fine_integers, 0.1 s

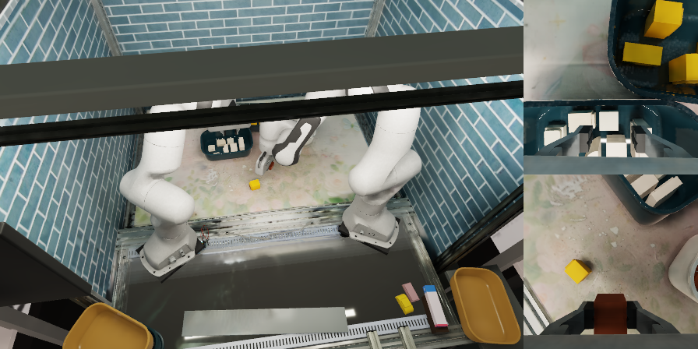R 269 -26 106, 0 2 -100, 83 -56 -1, 30. L 513 126 66, 0 -2 -100, 2 -100 2, 44. Camera -571 113 1191, 59 -8 -81, -13 -99 0
26884,-2603,10564,-27537,-14683,-179,3049,51253,12558,6566,31245,304,55,4378

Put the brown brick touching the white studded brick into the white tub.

32640,-8155,10837,-29020,-11793,40,2588,46873,11220,10758,31343,-3138,-18,5232
